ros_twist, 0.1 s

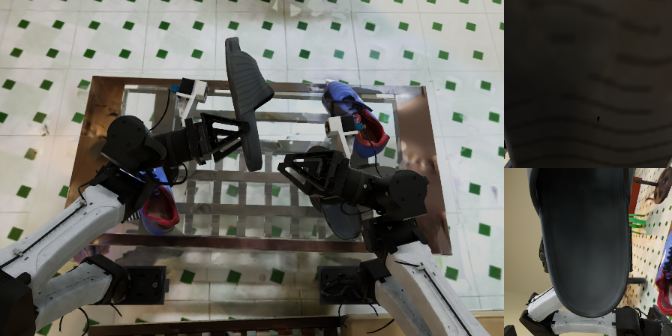R 197 -81 269, 29 95 9, 19 3 -98, 95. L 249 -2 284, 21 -98 4, -20 0 98, 77. Camera -7 -10 850, 32 -1 -95, 0 -100 1

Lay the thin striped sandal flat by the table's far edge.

right_twist: {linear: {x: 0.020, y: 0.079, z: 0.017}, angular: {x: 0.00, y: 0.00, z: 0.00}}
right_gripper: {position: 0.095}
left_twist: {linear: {x: 0.000, y: 0.000, z: 0.000}, angular: {x: 0.00, y: 0.00, z: 0.00}}
left_gripper: {position: 0.037}
